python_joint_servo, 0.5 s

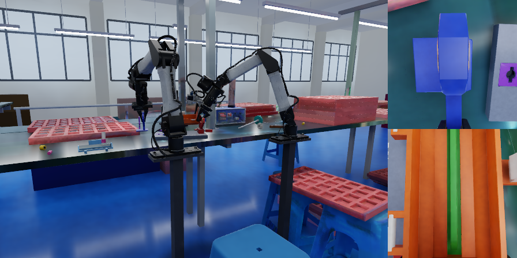R joints 48 110 80 -26 -3 -30, 322 58 106, 35 45 -82, 93 -26 25, 68. L joints 9 101 77 -55 7 22, 366 349 106, 21 -8 -97, -24 -97 3, 10. Camera -882 649 288, 89 -42 -18, -43 -90 0
right.servo_j([0.840, 1.917, 1.394, -0.446, -0.045, -0.517])
right.gripper.move(0.068)
left.servo_j([0.158, 1.763, 1.352, -0.958, 0.120, 0.392])
left.gripper.move(0.010)

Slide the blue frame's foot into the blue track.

right.servo_j([0.837, 1.911, 1.375, -0.415, -0.055, -0.532])
right.gripper.move(0.028)
left.servo_j([-0.053, 1.571, 1.217, -0.948, 0.062, 0.198])
left.gripper.move(0.000)
